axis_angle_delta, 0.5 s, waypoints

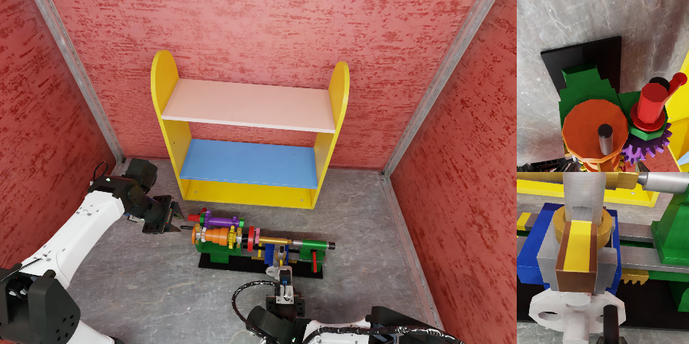R 226 -126 76, 92 -8 -37, -3 -99 13, 9. L 330 192 194, 19 -44 -88, 97 -7 24, 35. Camera -60 -33 882, 66 0 -75, 4 -100 3

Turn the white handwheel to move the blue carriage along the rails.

right position: 0.0 -0.3 -1.0; rotation: -0.87 -0.07 -0.49 0.7; gripper: 0.0
left position: 0.0 0.0 0.0; rotation: -0.85 0.39 0.34 0.1; gripper: 3.5
